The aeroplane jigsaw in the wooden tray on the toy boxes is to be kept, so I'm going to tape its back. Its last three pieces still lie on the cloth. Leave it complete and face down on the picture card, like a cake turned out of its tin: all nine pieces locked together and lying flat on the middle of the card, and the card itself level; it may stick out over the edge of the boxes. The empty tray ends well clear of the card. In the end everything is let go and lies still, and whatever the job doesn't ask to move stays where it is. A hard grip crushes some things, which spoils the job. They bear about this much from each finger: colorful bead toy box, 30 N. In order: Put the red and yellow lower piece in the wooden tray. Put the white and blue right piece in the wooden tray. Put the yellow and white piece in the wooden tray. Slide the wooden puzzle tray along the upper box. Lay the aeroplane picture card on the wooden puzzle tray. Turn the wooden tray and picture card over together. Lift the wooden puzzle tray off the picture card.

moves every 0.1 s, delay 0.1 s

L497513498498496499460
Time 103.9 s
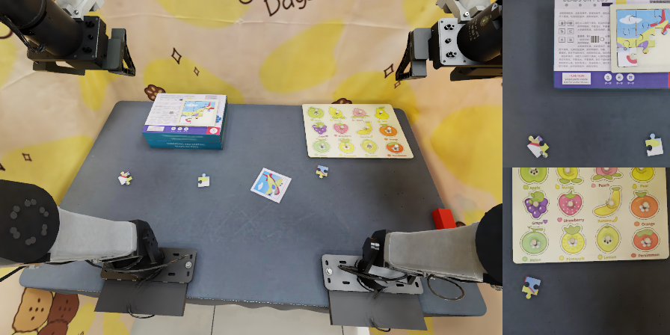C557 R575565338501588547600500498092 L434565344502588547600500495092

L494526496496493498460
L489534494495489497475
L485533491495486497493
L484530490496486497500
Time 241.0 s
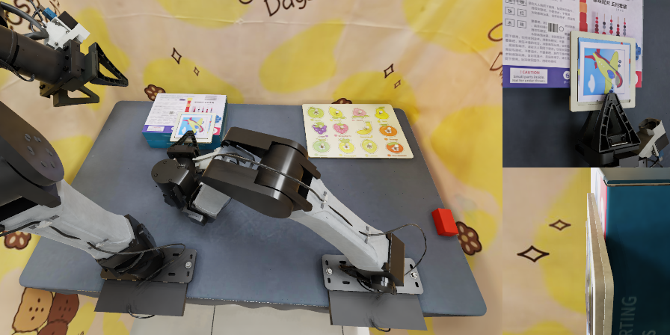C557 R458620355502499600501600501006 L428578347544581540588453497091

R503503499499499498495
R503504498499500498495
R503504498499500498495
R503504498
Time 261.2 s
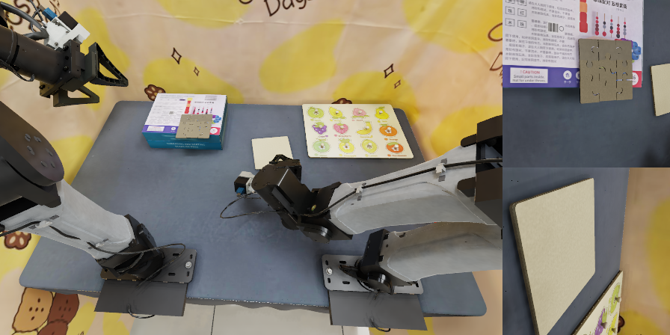C557 R517624333493544589496410544050 L428578347544581540588454497091

hold
hold
hold
hold
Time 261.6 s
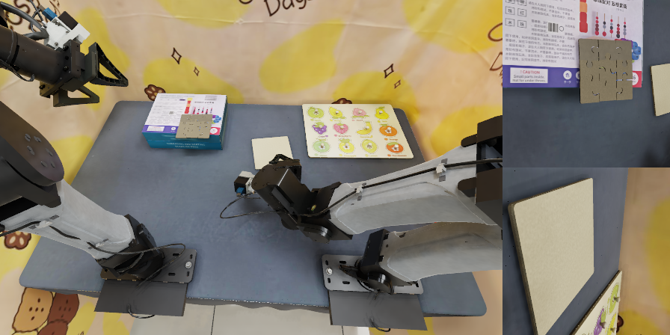C557 R517624333493544589496410544050 L428578347544581540588454497091

hold
hold
hold
hold
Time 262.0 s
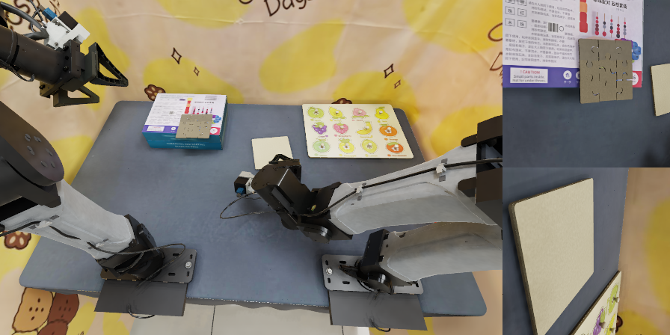C557 R517624333493544589495410544050 L428578347544581540588454497091

hold
hold
hold
hold
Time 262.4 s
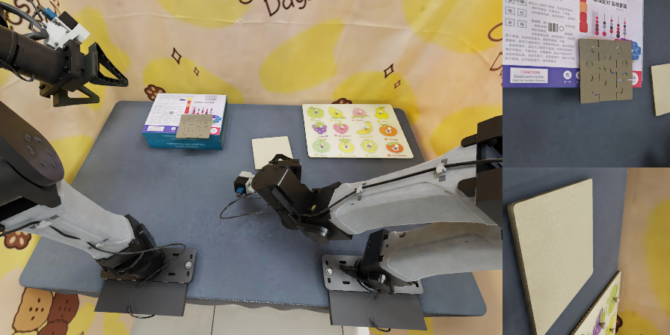C557 R516624333493544589495410544050 L428578347544581540588454497091

done
